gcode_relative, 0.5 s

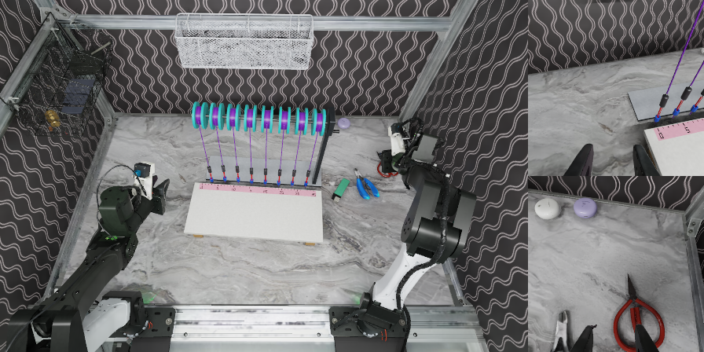R 484 -429 104, 76 6 -65, 12 -99 5, 31. L 335 257 175, 92 -25 -30, -27 -96 -2, 32. Camera -138 -21 921, 55 -1 -83, 0 -100 1

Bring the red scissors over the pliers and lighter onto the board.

T1 G91 G1 X13.6 Y-41.1 Z-41.0 A-0.2 B6.2 C3.1 S31.7
T2 G91 G1 X-3.5 Y46.2 Z10.0 A0.2 B1.4 C-3.7 S31.6
